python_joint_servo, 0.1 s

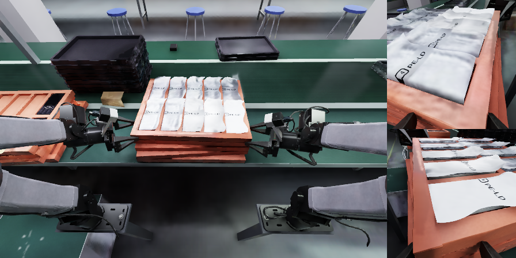R joints -15 77 26 -19 -74 -74, 237 -199 107, 34 91 -25, 94 -33 7, 64. L joints 15 79 29 -15 76 69, 255 214 115, 35 -91 -24, -94 -34 -7, 69. Camera -84 -8 561, 61 1 -79, 1 -100 -1
right.servo_j([-0.255, 1.339, 0.453, -0.334, -1.290, -1.293])
right.gripper.move(0.064)
left.servo_j([0.260, 1.381, 0.509, -0.258, 1.321, 1.201])
left.gripper.move(0.069)

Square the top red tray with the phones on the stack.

right.servo_j([-0.253, 1.312, 0.428, -0.379, -1.355, -1.348])
right.gripper.move(0.053)
left.servo_j([0.260, 1.379, 0.472, -0.295, 1.367, 1.253])
left.gripper.move(0.059)
